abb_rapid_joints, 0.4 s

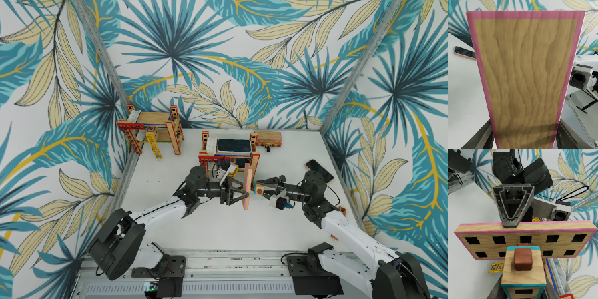R joints 19 57 28 20 -57 -63, 225 -79 246, 23 97 -9, 59 -7 81, 31. L joints -37 79 37 35 53 -30, 215 -21 241, 0 -100 -7, -81 -4 59, 63. Camera -114 65 896, 62 -2 -78, -1 -100 2
T_ROB_R: MoveAbsJ [19.4,57.1,27.9,20.0,-57.2,-63.1], vmax, fine, tool0;
T_ROB_R: g_MoveTo 30.9;
T_ROB_L: MoveAbsJ [-36.9,78.5,36.9,35.4,52.9,-30.1], vmax, fine, tool0;
T_ROB_L: g_MoveTo 63.2;

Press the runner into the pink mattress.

T_ROB_R: MoveAbsJ [19.8,57.6,28.7,20.1,-57.5,-62.8], vmax, fine, tool0;
T_ROB_R: g_MoveTo 0.0;
T_ROB_L: MoveAbsJ [-36.9,78.5,36.9,35.3,52.9,-30.1], vmax, fine, tool0;
T_ROB_L: g_MoveTo 22.4;
